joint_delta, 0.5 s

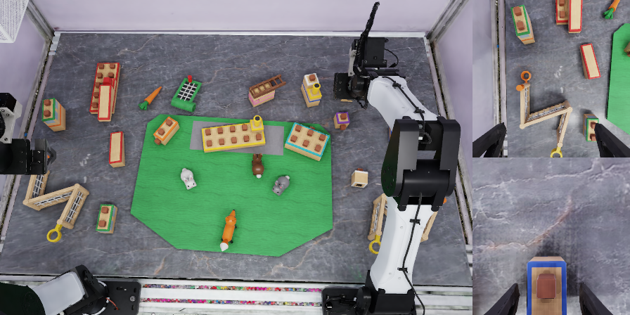R joints 0 131 98 -27 1 1, 552 -303 19, 50 -2 -87, -3 -100 1, 60. L joints 30 75 73 -66 12 28, 266 416 196, 41 -1 -91, 1 -100 1, 92. Camera -1 -28 863, 38 3 -93, 3 -100 -2

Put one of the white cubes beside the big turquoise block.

R501503503502499502496
